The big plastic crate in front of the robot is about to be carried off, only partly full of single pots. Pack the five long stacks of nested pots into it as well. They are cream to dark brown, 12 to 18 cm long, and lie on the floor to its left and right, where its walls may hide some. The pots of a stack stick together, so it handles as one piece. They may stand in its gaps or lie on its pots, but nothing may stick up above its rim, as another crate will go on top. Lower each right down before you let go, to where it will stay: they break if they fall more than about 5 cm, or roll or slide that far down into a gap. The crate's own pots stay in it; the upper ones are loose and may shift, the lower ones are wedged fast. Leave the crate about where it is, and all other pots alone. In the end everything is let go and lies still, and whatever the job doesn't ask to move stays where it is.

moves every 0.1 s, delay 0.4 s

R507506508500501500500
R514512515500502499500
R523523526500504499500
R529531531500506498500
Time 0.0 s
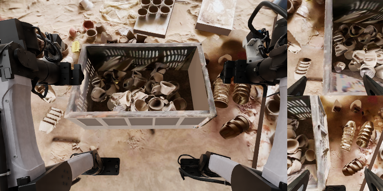C565 R571612314503590543600499496092 L429612317503590543600498498092

R531543531499509497500
R531553530499511497500
R526564521498513497500
R522570514498514497500
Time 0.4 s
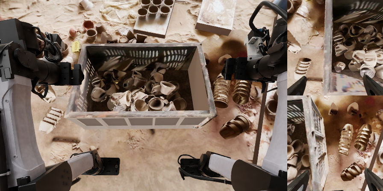C565 R577618322505589544600498492092 L429612317503590543600498498092

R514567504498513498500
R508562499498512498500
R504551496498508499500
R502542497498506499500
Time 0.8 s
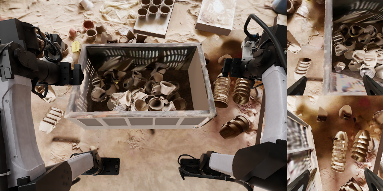C565 R584635331512588545599495484092 L429612317503590543600498498092

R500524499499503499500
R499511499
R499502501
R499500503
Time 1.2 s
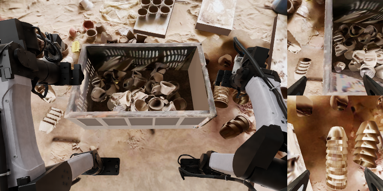C565 R587655331518589543596493474092 L429612317503590543600498498092

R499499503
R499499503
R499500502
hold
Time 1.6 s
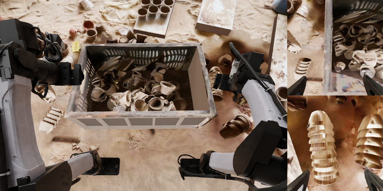C565 R588659330519589541596492473092 L429612317503590543600498498092

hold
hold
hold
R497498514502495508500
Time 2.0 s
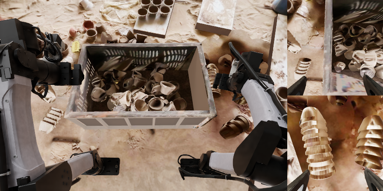C565 R587659331520589542596492472092 L429612317503590543600498498092

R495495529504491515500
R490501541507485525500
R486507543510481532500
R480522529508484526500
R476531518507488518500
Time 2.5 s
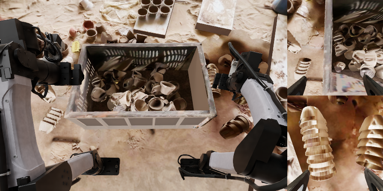C565 R587661333517590541596495473092 L429612317503590543600498498092

R479527508505493510500
R481529499501495507500
R484523499500496505500
R487517499500497504500
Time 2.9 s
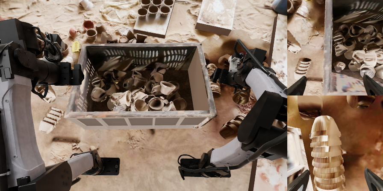C565 R584670345488587547597521485092 L429612317503590543600498498092

R491509500501498503500
R493504500501498503500
R495500500501498503500
R495499500500498503500
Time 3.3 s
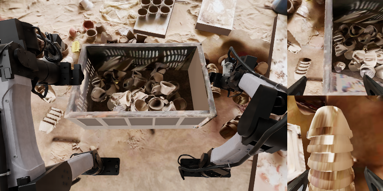C565 R581678345484587547596524488092 L429612317503590543600498498092

R495500500500499503500
R495499500501499503500
R496499500
R497500500
